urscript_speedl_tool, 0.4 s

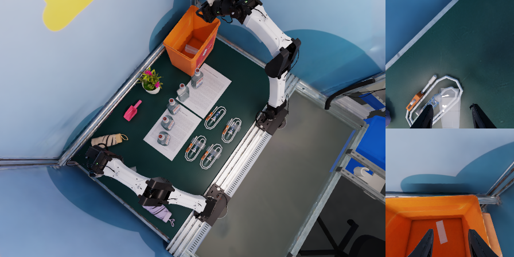R 39 643 679, -67 56 50, 60 0 80, 40. L -385 879 -69, -19 92 -33, -34 25 91, 49. Camera 941, 0 98 18, 100 0 0

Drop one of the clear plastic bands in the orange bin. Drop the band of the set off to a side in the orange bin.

speedl(in_tool([0.000, 0.000, 0.000, 0.00, 0.00, 0.00]), a=5) # right
rq_move(144) # right
speedl(in_tool([-0.001, 0.001, 0.000, -0.01, 0.00, 0.00]), a=5) # left
rq_move(117) # left
